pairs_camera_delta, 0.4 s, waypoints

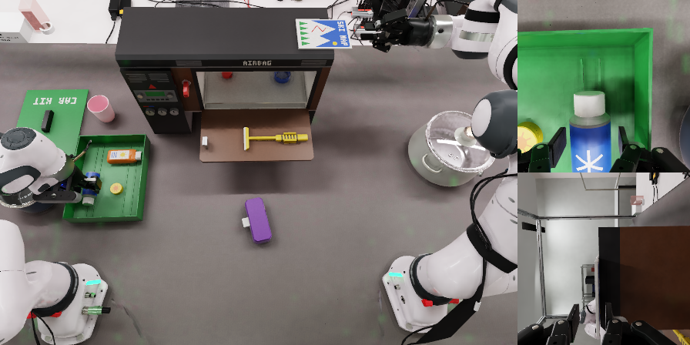R 310 -403 883, -100 2 -4, -3 39 92, 32. L -583 62 1054, -3 41 91, -100 1 -4, 60. Camera 1049, 3 -39 -92

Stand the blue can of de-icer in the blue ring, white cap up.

R: position x=+0 y=+0 z=+0 grip=-1 | L: position x=+0 y=-6 z=+6 rotation rx=+1.1 ry=-0.5 rz=-0.6 grip=+1
